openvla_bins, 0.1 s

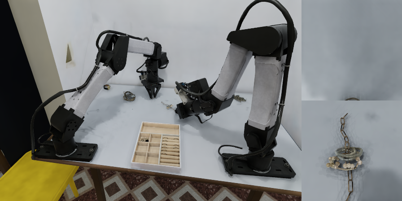R 124 48 835, -42 16 89, 86 -25 45, 3. L 11 -24 953, 2 88 47, 83 -28 48, 18. Camera 467, 0 -87 -49

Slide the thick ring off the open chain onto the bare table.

128 128 128 128 128 128 0 128 130 129 129 127 129 39
